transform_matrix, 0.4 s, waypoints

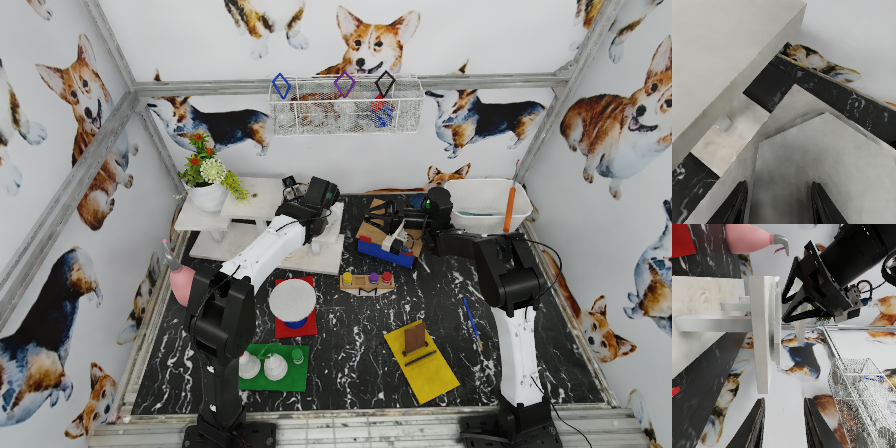R 493 -30 185, 13 99 0, -3 0 100, 28. L 488 154 190, 70 23 -68, 40 -91 11, 44. Camera -129 67 884, 65 -1 -76, -3 -100 -1
right matrix: -0.991 -0.028 0.130 0.493 0.130 0.004 0.992 -0.030 -0.028 1.000 0.000 0.185; gripper: 0.028
left matrix: 0.589 0.402 0.701 0.488 0.347 -0.909 0.230 0.154 0.730 0.108 -0.675 0.190; gripper: 0.044

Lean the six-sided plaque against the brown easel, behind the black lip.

right matrix: -0.988 0.000 0.157 0.503 0.157 0.002 0.988 -0.029 0.000 1.000 -0.002 0.177
left matrix: 0.578 0.427 0.695 0.485 0.354 -0.899 0.258 0.160 0.735 0.097 -0.671 0.179
